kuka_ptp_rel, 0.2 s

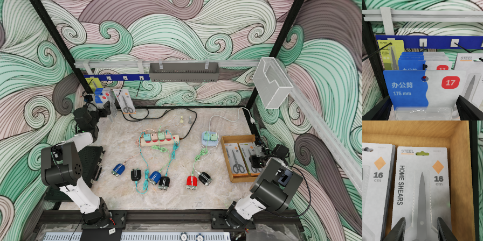R joints -43 92 45 -17 -24 -43, 298 -485 42, 57 3 -82, 10 -99 3, 42. L joints 14 105 65 38 15 0, 544 405 262, 100 0 -3, 0 -100 1, 84. Camera -108 -69 883, 64 1 -77, 0 -100 -1

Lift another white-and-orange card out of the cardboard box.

R: PTP_REL {A1 -0.02, A2 0.73, A3 -0.05, A4 0.45, A5 0.02, A6 0.03}
R: GRIP(41.1)
L: PTP_REL {A1 -0.05, A2 0.46, A3 0.36, A4 0.16, A5 0.00, A6 -0.13}
L: GRIP(78.6)
